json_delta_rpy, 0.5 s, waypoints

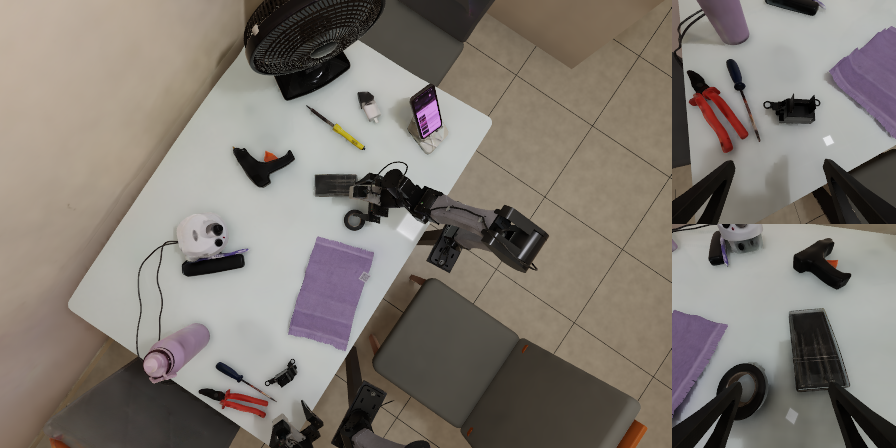R 314 -268 57, 70 34 -63, 41 -91 -4, 91. L 197 364 92, 63 -31 -71, -45 -89 -2, 91. Camera 308 -123 1227, 3 -4 -100, -88 -47 0

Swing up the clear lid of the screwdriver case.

{"right": {"position": {"x": 44.3, "y": -31.7, "z": 0.6}, "rotation": {"roll": 2.8, "pitch": -11.0, "yaw": 3.9}, "grip": 1.00}, "left": {"position": {"x": -16.0, "y": 8.0, "z": 56.8}, "rotation": {"roll": -1.1, "pitch": 0.2, "yaw": -3.2}, "grip": 1.00}}
